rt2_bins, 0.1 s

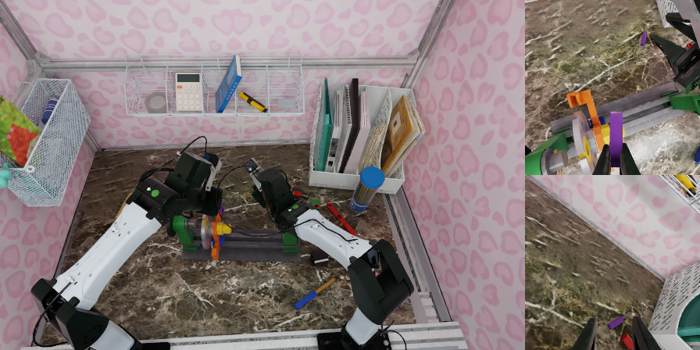R 449 -80 196, 86 17 -48, 40 -81 44, 32. L 339 59 265, 47 -32 -82, -39 -91 13, 9. Camera -88 -45 979, 57 -3 -82, -5 -100 0

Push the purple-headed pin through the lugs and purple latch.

0 130 128 124 134 131 116 165 131 132 120 130 119 138 255
